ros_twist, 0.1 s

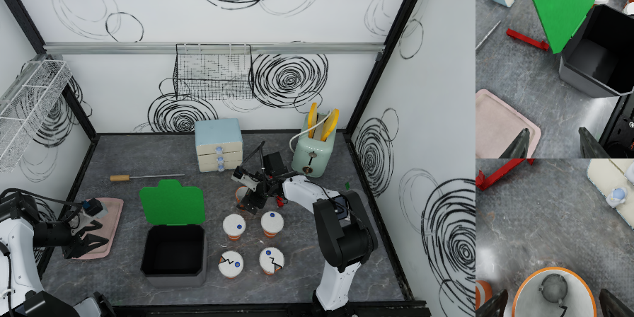R 374 -94 72, 27 58 -77, 90 -43 0, 89. L 188 310 195, 34 -54 -77, -84 -54 0, 49. Camera -132 -48 895, 63 -2 -77, -2 -100 1

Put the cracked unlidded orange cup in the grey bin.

right_twist: {linear: {x: 0.000, y: 0.000, z: 0.000}, angular: {x: 0.00, y: 0.00, z: 0.00}}
right_gripper: {position: 0.050}
left_twist: {linear: {x: 0.000, y: 0.000, z: 0.000}, angular: {x: 0.00, y: 0.00, z: 0.00}}
left_gripper: {position: 0.050}
